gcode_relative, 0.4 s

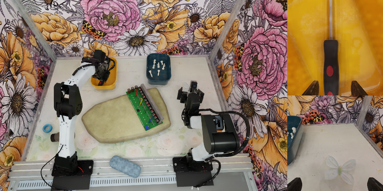R 392 -338 106, 93 -23 -29, -22 -97 7, 92. L 534 192 54, 35 1 -94, -38 -91 -15, 43. Camera -113 -39 919, 50 -3 -86, -3 -100 1

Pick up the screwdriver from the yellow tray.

T2 G91 G1 X5.6 Y-0.8 Z-16.3 A0.5 B-0.2 C-0.4 S40.9
